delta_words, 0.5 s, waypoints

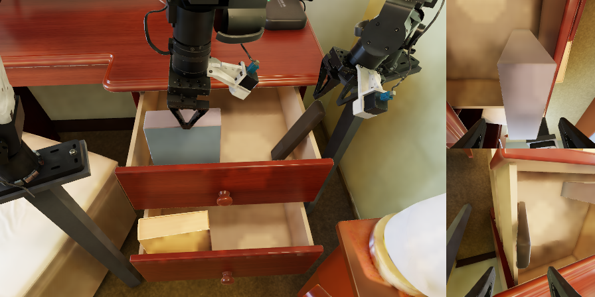R 225 394 449, -35 94 -1, -93 -35 -5, 57. L -67 361 381, -16 99 -1, 7 0 -100, 81. Camera 842, 0 79 62, 100 0 0

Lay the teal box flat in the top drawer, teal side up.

R right 0 tipaway 0 close 1 L left 6 down 1 near 3 cw 1 tipleft 2 close 1
